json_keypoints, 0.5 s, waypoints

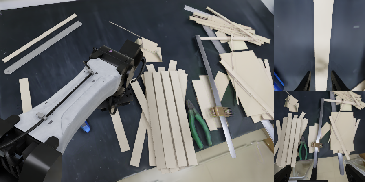R 273 -346 304, 46 1 -89, 2 -100 0, 95. L 370 26 29, 9 2 -100, 13 -99 -1, 37. Camera 138 59 599, 41 -19 -89, -20 -97 11
{"right": {"points": [217.6, -346.9, 410.2, 272.3, -288.7, 303.9, 274.2, -403.3, 303.9]}, "left": {"points": [359.8, 22.9, 148.6, 374.0, -2.8, 28.8, 366.6, 54.0, 29.4]}}

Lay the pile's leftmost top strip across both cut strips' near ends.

{"right": {"points": [217.5, -346.8, 410.2, 272.3, -288.6, 304.0, 274.3, -403.1, 304.0]}, "left": {"points": [281.9, -33.5, 187.4, 291.2, -79.0, 73.0, 295.1, -21.4, 65.2]}}
